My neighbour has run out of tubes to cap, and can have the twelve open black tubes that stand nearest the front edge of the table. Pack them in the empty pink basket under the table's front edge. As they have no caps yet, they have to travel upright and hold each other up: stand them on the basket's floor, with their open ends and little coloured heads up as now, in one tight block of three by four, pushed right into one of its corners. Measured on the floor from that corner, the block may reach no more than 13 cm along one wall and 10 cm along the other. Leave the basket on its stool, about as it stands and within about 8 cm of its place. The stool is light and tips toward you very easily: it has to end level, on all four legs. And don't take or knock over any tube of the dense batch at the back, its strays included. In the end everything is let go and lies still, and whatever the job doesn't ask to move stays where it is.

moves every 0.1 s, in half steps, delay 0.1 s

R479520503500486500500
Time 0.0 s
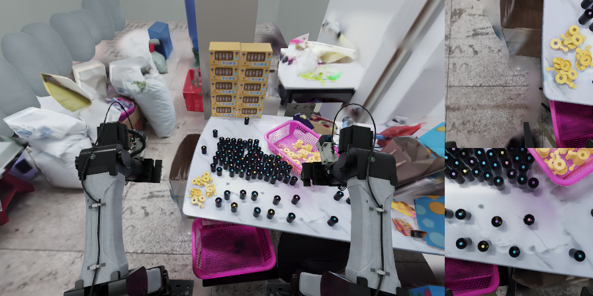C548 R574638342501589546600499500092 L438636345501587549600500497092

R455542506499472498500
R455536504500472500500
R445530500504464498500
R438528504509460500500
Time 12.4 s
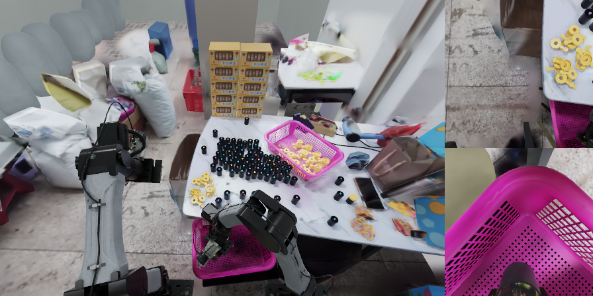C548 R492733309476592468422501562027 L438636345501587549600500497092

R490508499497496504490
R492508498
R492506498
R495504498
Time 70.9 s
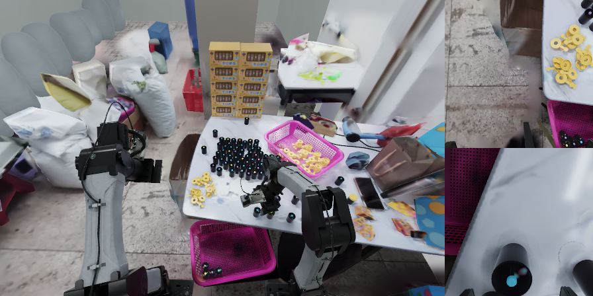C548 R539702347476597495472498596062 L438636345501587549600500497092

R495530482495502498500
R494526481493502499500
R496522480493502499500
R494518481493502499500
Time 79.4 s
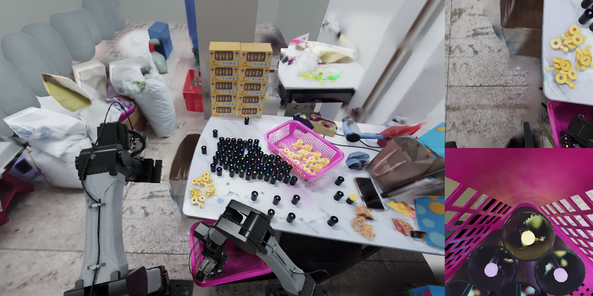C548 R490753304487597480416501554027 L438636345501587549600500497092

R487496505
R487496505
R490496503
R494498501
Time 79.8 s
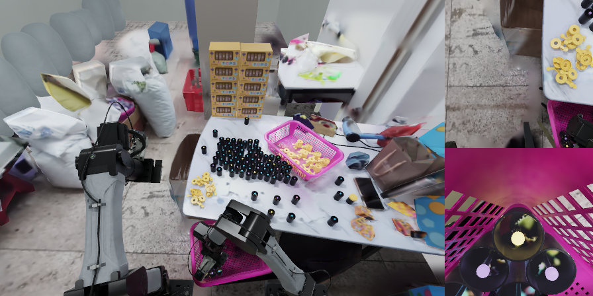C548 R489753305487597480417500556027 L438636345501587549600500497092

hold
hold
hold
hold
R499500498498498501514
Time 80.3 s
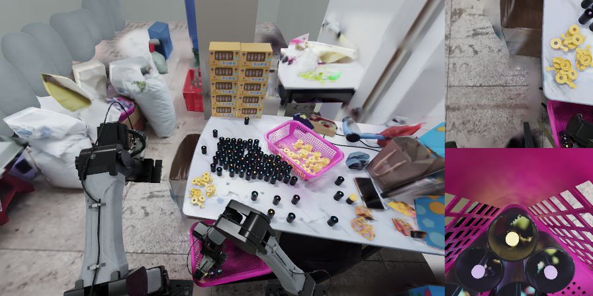C548 R488753305486597480417500556027 L438636345501587549600500497092

R499500498498498501509
hold
hold
hold
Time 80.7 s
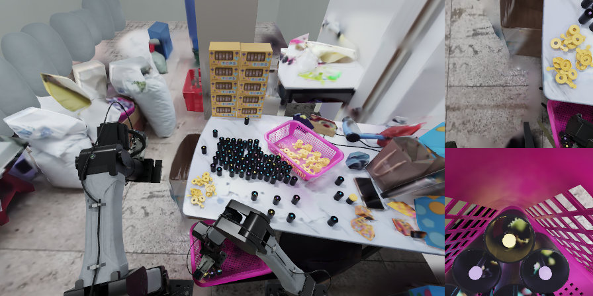C548 R488753305486597480417499556036 L438636345501587549600500497092

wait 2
R508500511
R516498521
R518496524
R521494530
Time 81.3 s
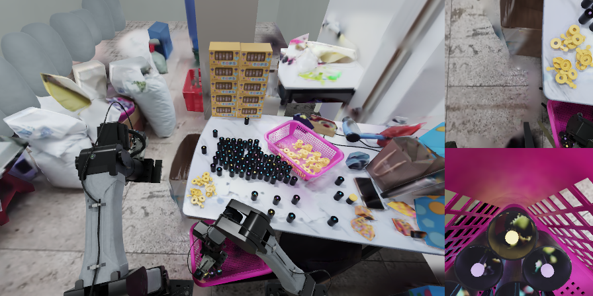C548 R489753306486597479417500556036 L438636345501587549600500497092

R512486523
R506476515
R507430521502506504500
R510384531505516504500
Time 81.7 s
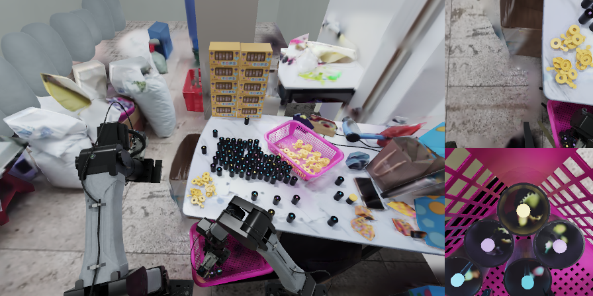C548 R493752307489597477417504556036 L438636345501587549600500497092

R514350554509524509500
R526348561511528508500
R546372559509528504500
R552386561508526502500
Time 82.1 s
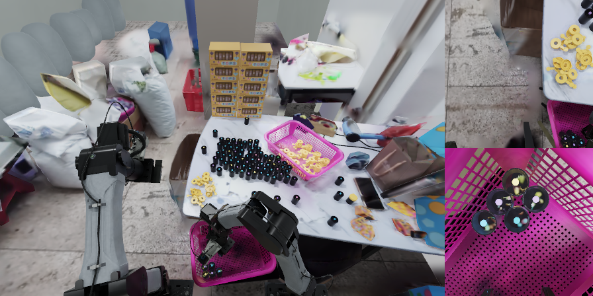C548 R496731313486597479423502564036 L438636345501587549600500497092

R553394567510526501500
R549394578513524502500
R551396588515522503511
R556400590515520503511
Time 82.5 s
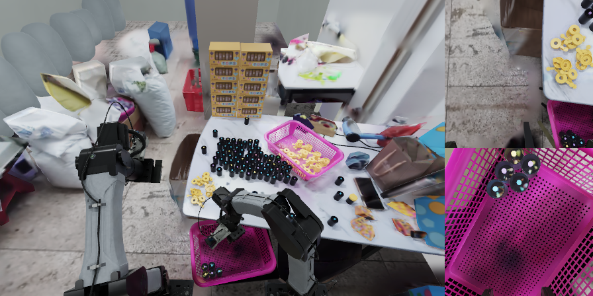C548 R506716321485597480434506575038 L438636345501587549600500497092

R563408593515518503515
R567414593516518500510
R563426591516514500513
R560438584516512500509
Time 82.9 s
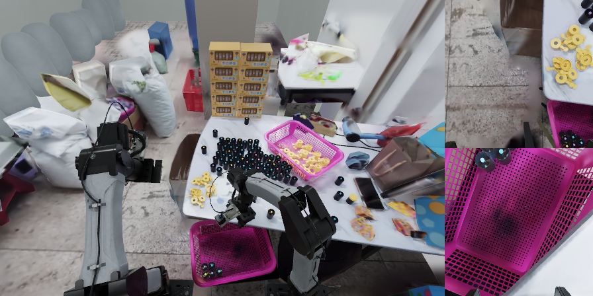C548 R516704335483597483445505583057 L438636345501587549600500497092

R554452573513510499500
R556468569510510497500
R559480570506510494500
R560490568503510494500
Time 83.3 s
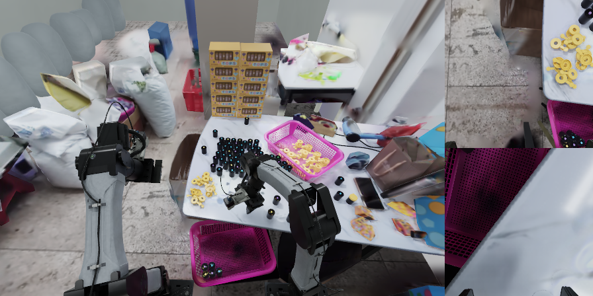C548 R523696347480597489451500587063 L438636345501587549600500497092

R559500566503510494500
R552504561506510494500
R547508552503510494500
R540506544503508494500
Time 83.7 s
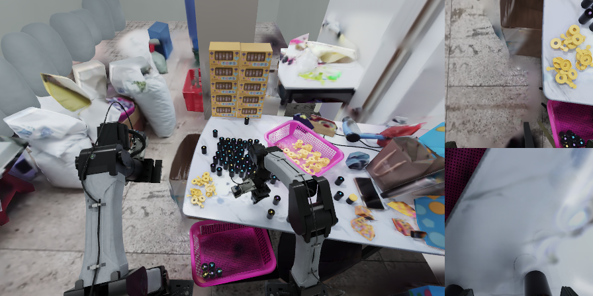C548 R531697357480598491458500591063 L438636345501587549600500497092

R533504532503506494500
R530504525502504495500
R526504522502504495500
R526506522502504495500
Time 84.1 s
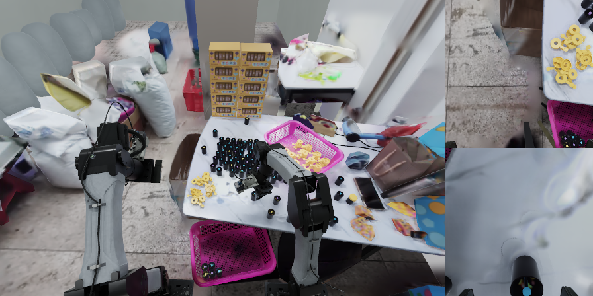C548 R534698362480598492461500592063 L438636345501587549600500497092

R525506521502504495500
R524506519503504496500
R524504519503504496500
R522504520504504495500
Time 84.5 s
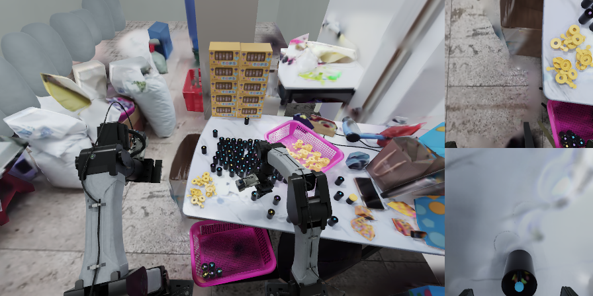C548 R536700364480598492462500593063 L438636345501587549600500497092

R520502519504502495500
R517500514
R516500512
R516498509
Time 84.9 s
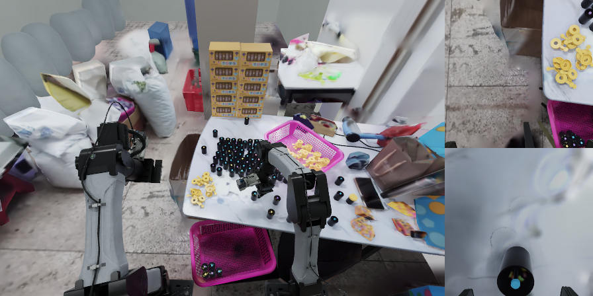C548 R537700365480598492463500593063 L438636345501587549600500497092

R516498509
R514498508
R507498505
R504500503
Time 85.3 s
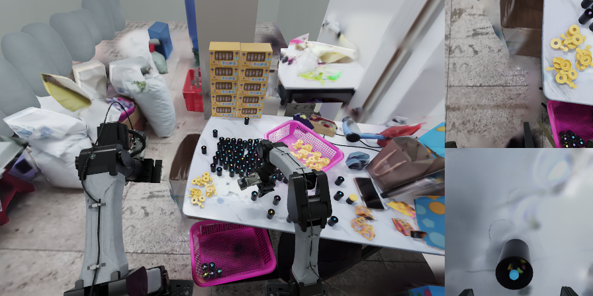C548 R538700366482598493464500593063 L438636345501587549600500497092

hold
hold
hold
R496510493
R493518488
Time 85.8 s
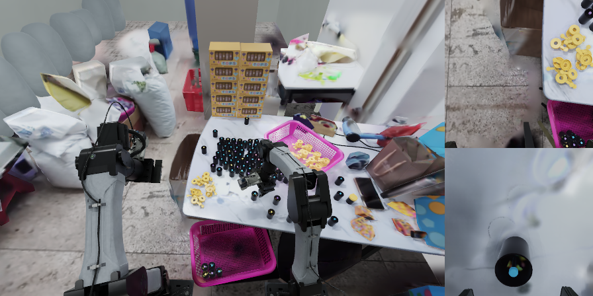C548 R539700366483598494463500593063 L438636345501587549600500497092

R492524481
R494522472493500499500
R495518478
R494518485
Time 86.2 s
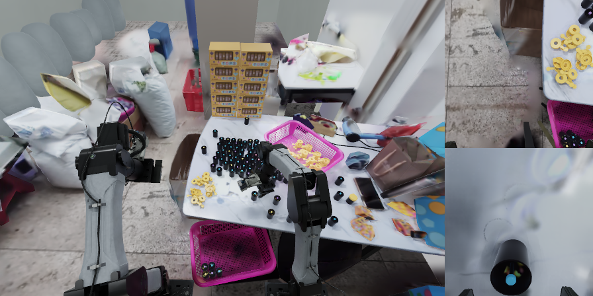C548 R539703366482598495463499593063 L438636345501587549600500497092

R494524485
R493528483
R494530481493502499500
R496526480493502499500
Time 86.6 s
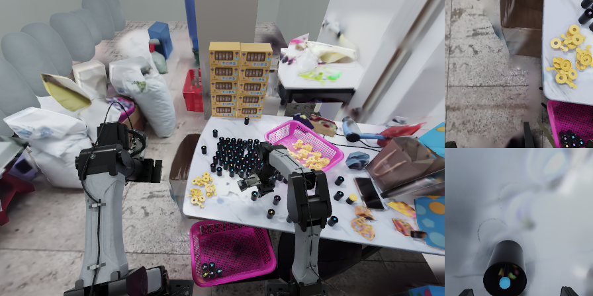C548 R538704367482598496463497593063 L438636345501587549600500497092

R495520478493502499500
R495516478493502499500
R496514480493502499500
R494514481493500499500
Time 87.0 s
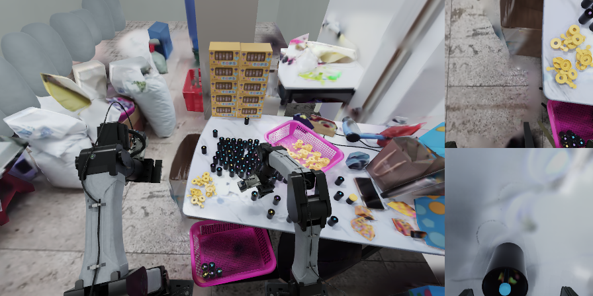C548 R538705367482598496463497593063 L438636345501587549600500497092

R494514481493500499500
R494510485495502498500
R494508489
R497504495
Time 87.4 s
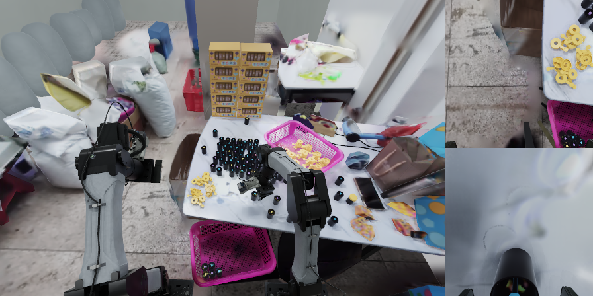C548 R538706365483598494463499593063 L438636345501587549600500497092

hold
hold
hold
R500498500500500500460
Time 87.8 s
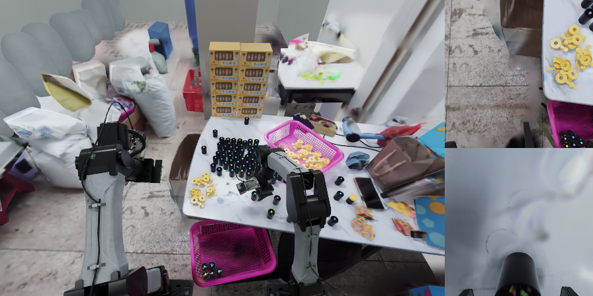C548 R538707365483598493464500593063 L438636345501587549600500497092

R500498500500498500460
R500498500500498500476
R500500500500498500491
R500500500500498500491
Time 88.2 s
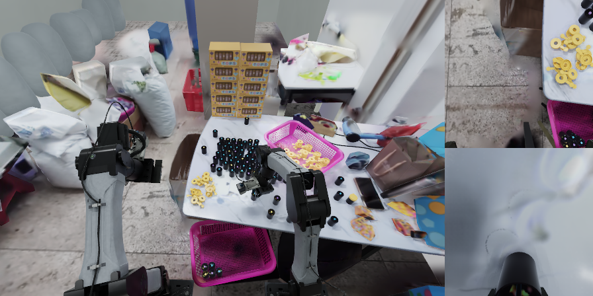C548 R538707365483598493464500593027 L438636345501587549600500497092

R500498500500500500491
R500480500
R500458500
R485450481503494501490
R469444469508488502490
R460440451511484503490
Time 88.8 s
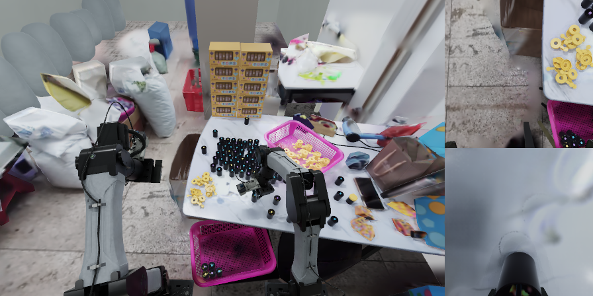C548 R537706362484598489463504593027 L438636345501587549600500497092

R458440436509482504490
R458450432508484502490
R457460430506484503490
R455470431506484503490
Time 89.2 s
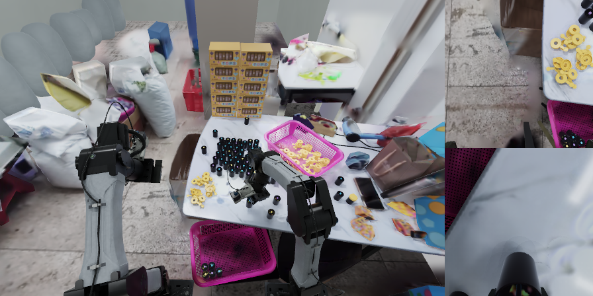C548 R530700351485598489453503588027 L438636345501587549600500497092

R455476434506486503490
R454480436506488503490
R452490437506488503490
R453498439507490505490
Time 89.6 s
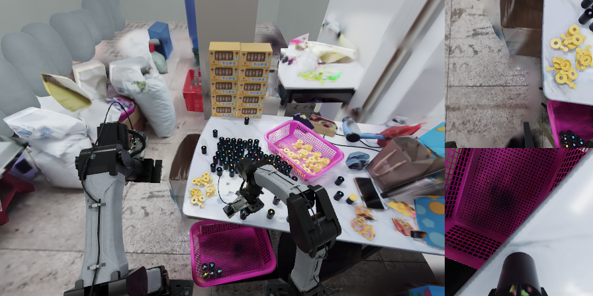C548 R522700339487598487443504582027 L438636345501587549600500497092

R453504439505490504490
R455512443505490504490
R454520445505490504490
R458524448505490504490
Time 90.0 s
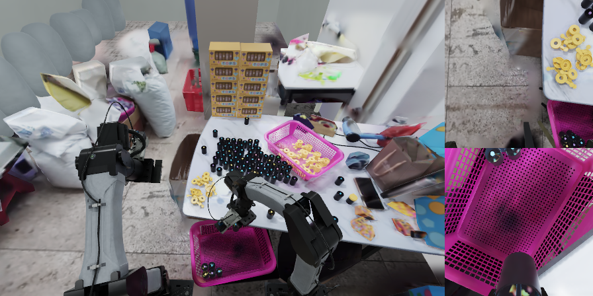C548 R514704328488598486436503577027 L438636345501587549600500497092

R462532452503490505490
R463540457503490505490
R465544457502490504490
R471556459498488501490
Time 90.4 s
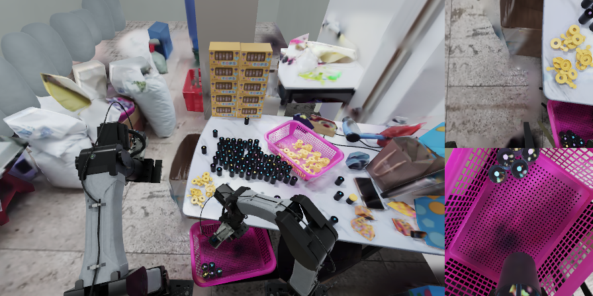C548 R507712320487598488429499570027 L438636345501587549600500497092

R478570460497488499490
R482574462496488497490
R486570467496488497490
R488564474497490499490
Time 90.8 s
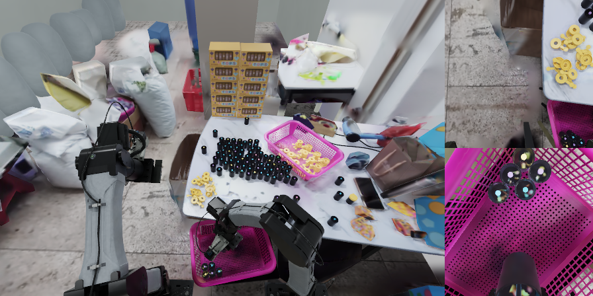C548 R502723314488598487423499564027 L438636345501587549600500497092

R493554479497492499490
R495544482497492499490
R497536486497492499490
R497530490498494501490
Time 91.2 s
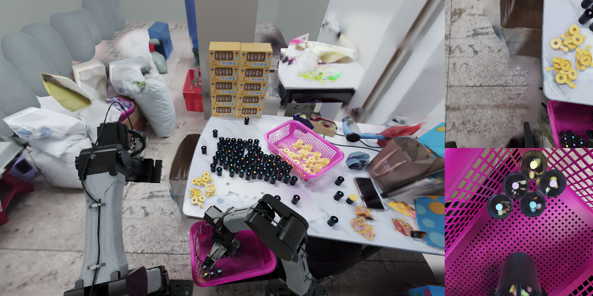C548 R500732312489598486420500560027 L438636345501587549600500497092

R499524489498494501490
R498520492498492501490
R498518492498492501490
R496518493498492501490
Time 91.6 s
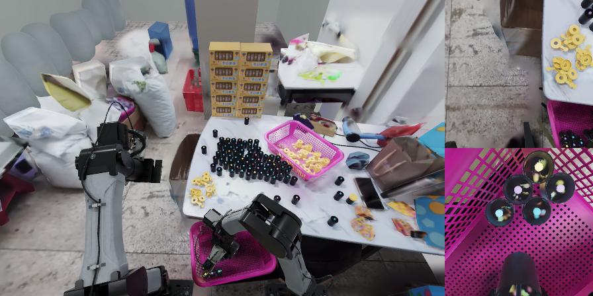C548 R500737311490598485419500559027 L438636345501587549600500497092

R496516493499492503490
R496514493499494503490
R497510495
R500506496
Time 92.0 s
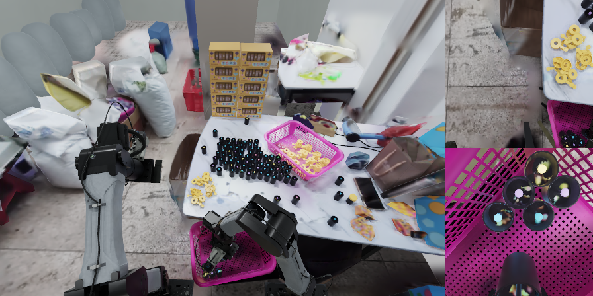C548 R500739310490598485418500557027 L438636345501587549600500497092

R500502496
hold
hold
hold
hold
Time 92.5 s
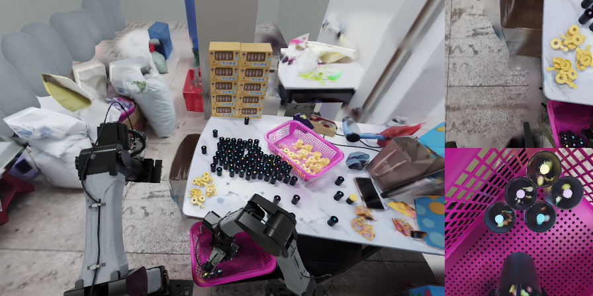C548 R500740310490598485418500557027 L438636345501587549600500497092

R495524491
R492544486498496501490
R499540482
R506538485
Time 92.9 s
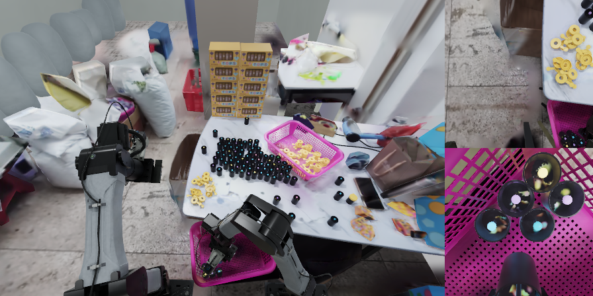C548 R499744309489598486416499555027 L438636345501587549600500497092

R500534496
R498532496
R500528491
R496522493
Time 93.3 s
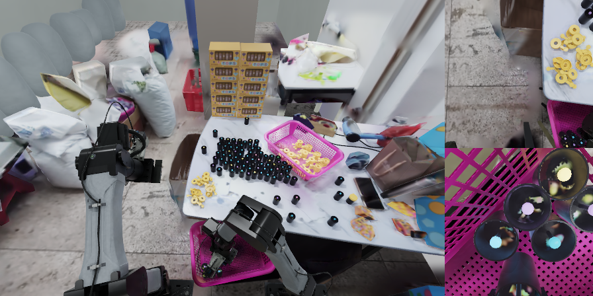C548 R499750308490598485416500554027 L438636345501587549600500497092

R494518494
R492510490
R487504489
R484500491
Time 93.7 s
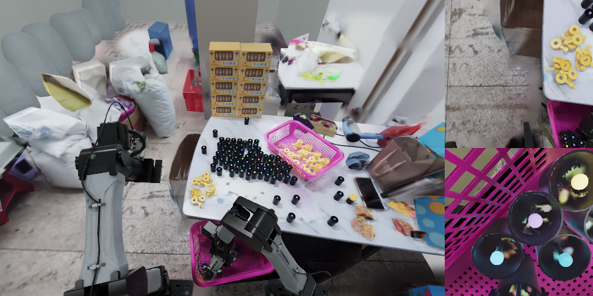C548 R499753307491598485415500553027 L438636345501587549600500497092

R482500492498506501490
R481500494498506501490
R482500496498506501490
R483498502499506503490
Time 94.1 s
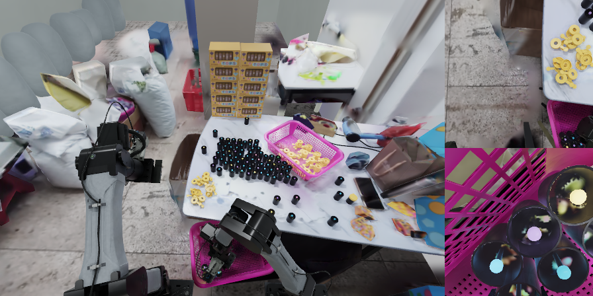C548 R498753305491598484415501552027 L438636345501587549600500497092

R482498505499508503490
R483496507499506503490
R483496507499506503490
R483496507499506503490
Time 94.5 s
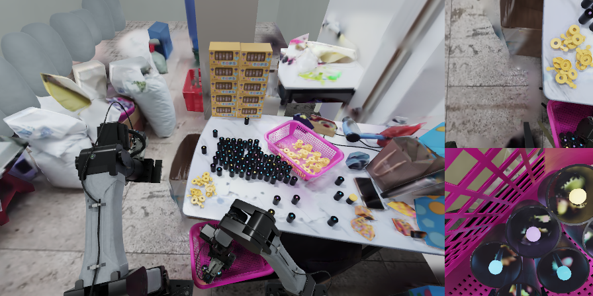C548 R498753304491598484415501553027 L438636345501587549600500497092

R485496506
R490498503
R496500502
hold
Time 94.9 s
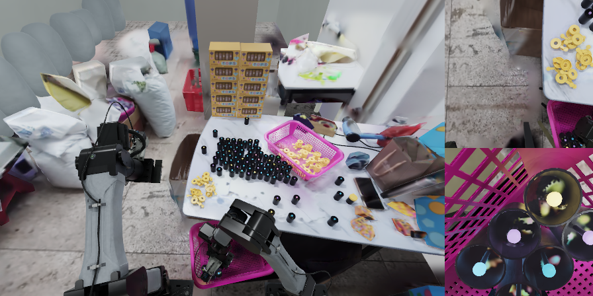C548 R496753305490598484416500555027 L438636345501587549600500497092

hold
hold
hold
R500500500500500500514
R500500500500500500509
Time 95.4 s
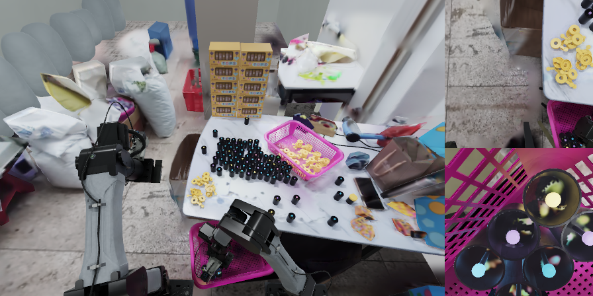C548 R496753305490598484416500555029 L438636345501587549600500497092

hold
hold
hold
hold
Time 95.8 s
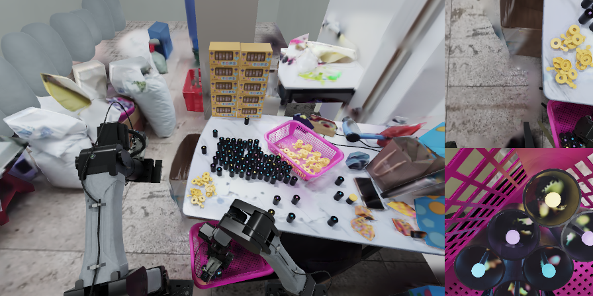C548 R496753305490598484416500555036 L438636345501587549600500497092

hold
R508498510
R513498520
R516496525
R518494529
R513486520
R508476514503494501500
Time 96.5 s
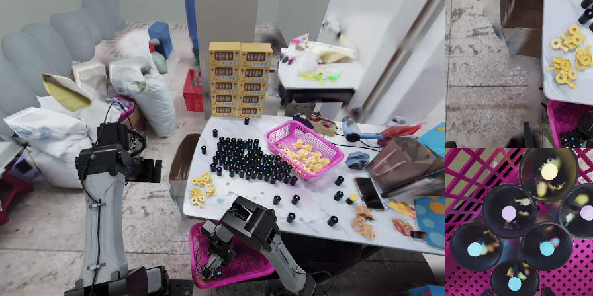C548 R498753308490598484418501557036 L438636345501587549600500497092

R511432517504510503500
R513386525504526507500
R524354539508540510500
R539354542505548509500
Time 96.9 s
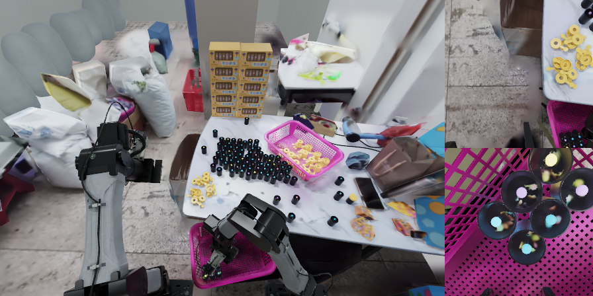C548 R501743310490598483421502561036 L438636345501587549600500497092

R561370540501550506500
R571382538500550504500
R574392539500546504507
R572400540501544506507
